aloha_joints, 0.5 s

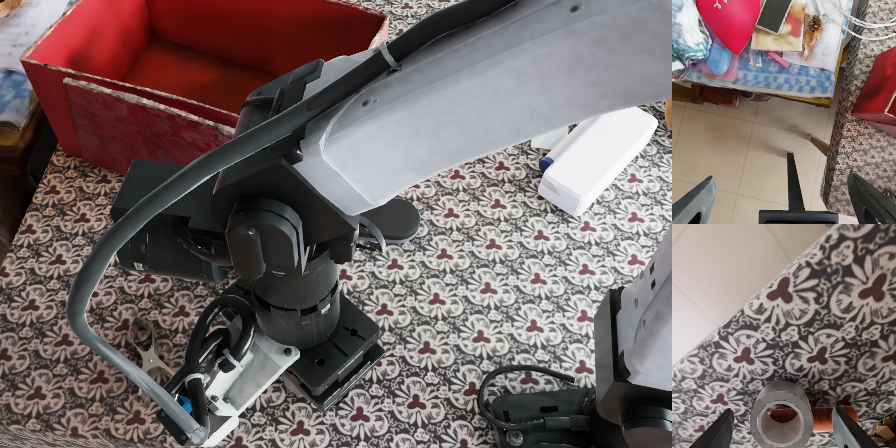R joints 75 92 53 -52 0 -55, 66 -66 28, -1 -1 -100, 76 65 -1, 65. L joints 12 76 98 -84 5 11, 270 356 302, 48 1 -88, 1 -100 -1, 92. Camera -170 -71 555, 58 -5 -82, -9 -100 0
[0.214, 1.329, 1.705, -1.469, 0.093, 0.195, 1.00, 1.306, 1.602, 0.923, -0.908, 0.006, -0.962, 0.71]

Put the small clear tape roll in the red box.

[0.214, 1.329, 1.705, -1.469, 0.093, 0.195, 1.00, 1.312, 1.622, 0.901, -0.873, 0.015, -0.972, 0.71]
